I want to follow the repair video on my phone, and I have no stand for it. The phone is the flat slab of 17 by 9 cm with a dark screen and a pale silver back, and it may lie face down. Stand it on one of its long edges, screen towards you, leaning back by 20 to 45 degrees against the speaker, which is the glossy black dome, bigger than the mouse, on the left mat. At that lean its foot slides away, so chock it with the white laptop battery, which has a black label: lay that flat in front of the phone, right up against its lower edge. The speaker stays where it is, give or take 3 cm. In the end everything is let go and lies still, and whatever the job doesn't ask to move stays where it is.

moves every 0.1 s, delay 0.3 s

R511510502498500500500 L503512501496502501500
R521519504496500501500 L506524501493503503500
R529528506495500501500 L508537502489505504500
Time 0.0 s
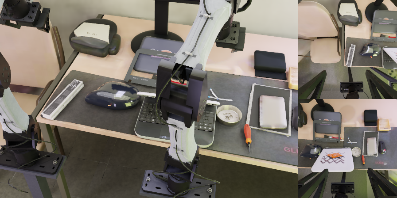C543 R550640452511587547598499479092 L414640478510588546598500479092

R530531508494498502500 L509542505488506505500
R528530507495497502500 L509542506488506505500
R528529508496497502500 L509542505488506505500
R528529507496497502500 L509542505488506505500
R527529507496497503500 L509542505488507505500
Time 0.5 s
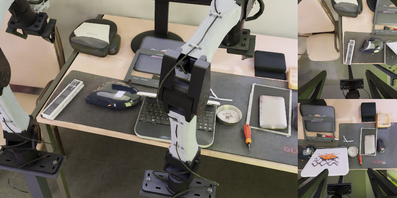C543 R561650454511591540597499476092 L418653478509594533596500473092

R528530507495497503500 L509542505488507505500
R528530508495497503500 L509543504488507505500
R529530508496497502500 L509542504488507505500
R530527509497497501500 L508542503489507505500
R531525509497498501500 L507541503491506504500
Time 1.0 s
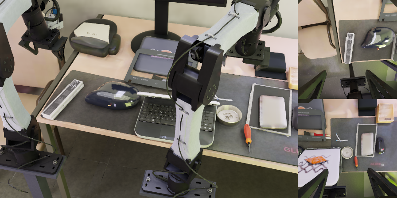C543 R574663456509594532597500476092 L421670480505599515594500466092

R531524509497498501500 L506540502492506504500
R534522510497498500500 L504536501494504503500
R535521510498498499500 L503533500496503502500
R536521510498499498500 L502530499497503502500
R537522509497499498500 L502524499498503501500
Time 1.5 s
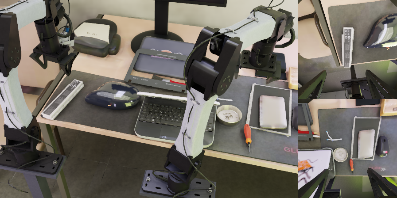C543 R586677458504597524597502476092 L424686481501600502592500460092

R537523509496499499500 L502520499498502501500
R538523509496499499500 L501516499
R535526507496499499500 L501512500
R531527506496499499500 L501508499
R527526504497499499500 L501506500
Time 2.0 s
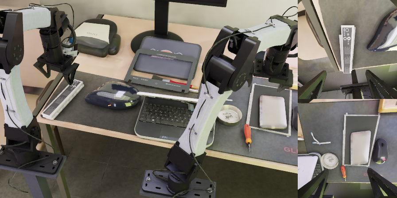C543 R599688462503598518597502476092 L424695481500600500591500459092

R520516504 L502506500
R515514503 L502505501
R513512504501499498500 L501505500
R510515503 L501505500
R508518501 L501505500
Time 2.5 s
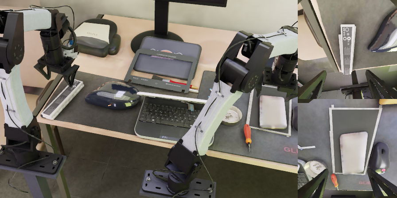C543 R607699463502599513597502476092 L424695480500600499591500459092

R506516500 L501505501
R504513499 L501505501
R502514498 L501504500
R501516498 L501504500
R501517497 L501503500
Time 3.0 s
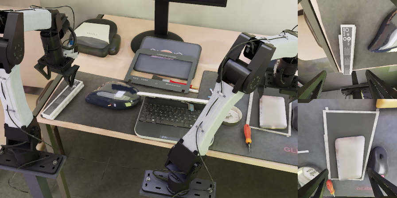C543 R610702464503599515597500477092 L424696480500600499591500459092

R500517497 L501503500
R500514497 L502503500
R500511497 L501503500
R501509497 L501503500
R501509497 L501503500
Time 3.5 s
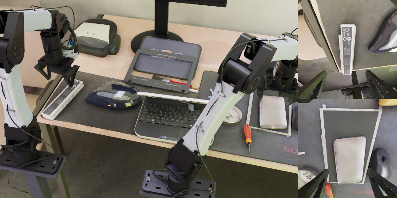C543 R610705464503599515597500477092 L424696480500600499591500459092

R501509497 L501503500
R501509497 L501503500
R501508497 L501503500
R501508498 L501502500
R501508498
R501508498
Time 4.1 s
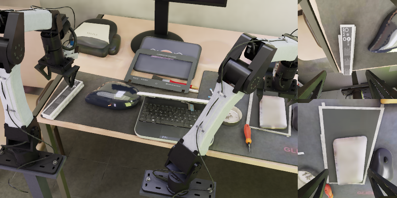C543 R610706464503599514597500477092 L425696480500600499591500458092

R501508498
R501508498
R501506498
R500504498
hold
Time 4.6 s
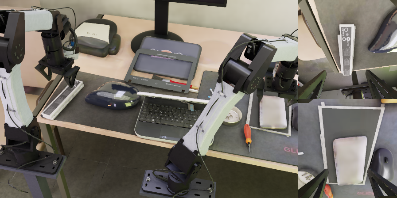C543 R610707464503599514597500477092 L425697480499600499591500458092

hold
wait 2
R502505498 L500514500500500500492
R504509498499499500500 L500526500500500500492
R503508497 L500525496
R502508498 L499522494497500501494
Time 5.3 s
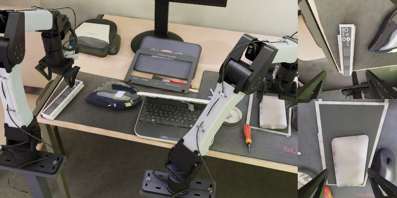C543 R610708464503599514597501477092 L425697481500600501591500458088

R501505500 L500519497500500500494
R500504500 L500519497
R499505500 L499517496
R500504500 L500514497
R500503500 L500509497
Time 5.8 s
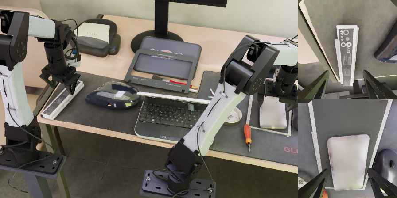C543 R611711463502599513597501478092 L425708481500600500591501458079

R500504500 L500508497
R500505500 L500508498
R499506500 L499509498
R499507499 L499510497
R499506499 L499508498
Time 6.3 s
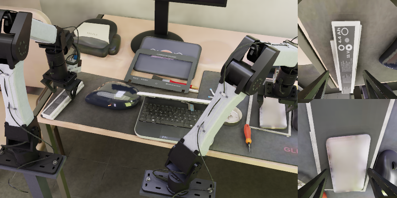C543 R611712463503599513597500478092 L425712481500600500590500457079

R499504500 L499505498
R500502500 L499502498
L499501498
L499501498
hold
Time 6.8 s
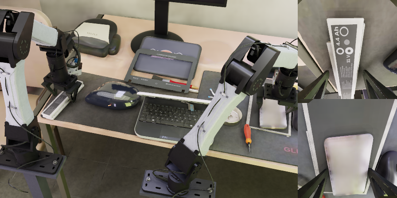C543 R611714463502599513597501478092 L425715481500600500590500457079

hold
R500500500500500499482 L500501499499499500460
R500500500500500499482 L500500500499499500460
R500500500500500500488 L500500500500499500481
R500499500500500500488 L500500500500500500488
R500500500500500500488 L500500500499500500488
L500500499499500500488
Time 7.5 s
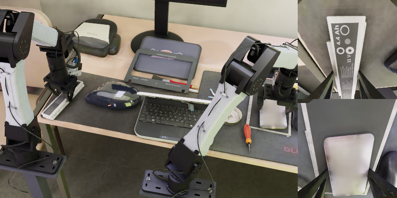C543 R611714463502599513597501478087 L425715480499600500590501457051

R499486501 L500487500
R498473501 L500473500
R494452504501499500490 L501451502
R492434510504498498490 L502432510505499499490
R481427518507495498490 L508425513510506497490
R469425524510493499490 L512429510511512497490
R474437524511493498490 L510453505508511498490
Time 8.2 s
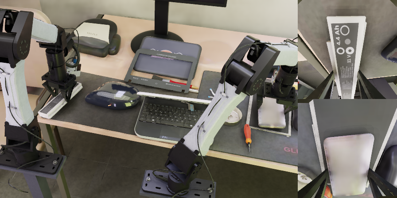C543 R608708460496600507597506478087 L424707476497599490590498457051

R472445526513493498490 L509470502506512498490
R467454522512493501490 L509479498505513498490
R459456520510492503490 L511478495504516498490
R465462518509493502490 L508478498505512498490
R463464517510493503490 L508481497505512498490
